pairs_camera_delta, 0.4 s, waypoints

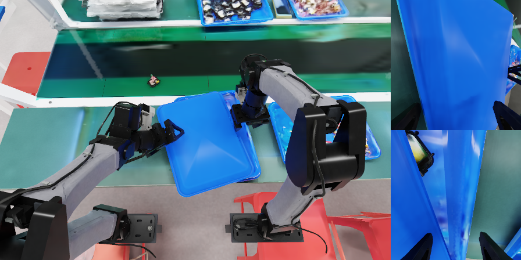R 166 -12 720, 0 50 86, 98 -15 9, 60. L -79 25 696, 62 -4 79, 70 -42 -57, 92. Camera 704, 1 -42 -91

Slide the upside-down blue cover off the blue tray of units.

R: position x=+0 y=+0 z=+0 grip=-60 | L: position x=+0 y=+0 z=+0
